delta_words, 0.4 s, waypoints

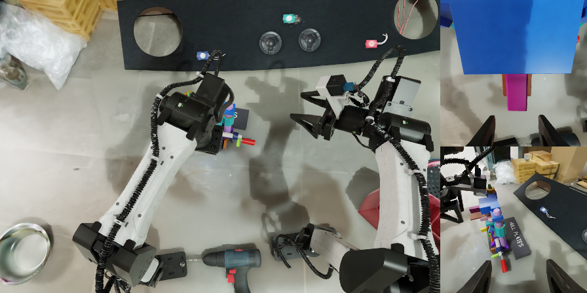R 192 533 274, -82 35 46, 49 1 87, 59. L -48 616 212, 0 99 16, 98 3 -20, 47. Camera 829, 0 95 31, 100 0 0

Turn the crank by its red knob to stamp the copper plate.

R right 0 tipaway 0 open 1 L left 1 up 7 near 7 ccw 1 open 1
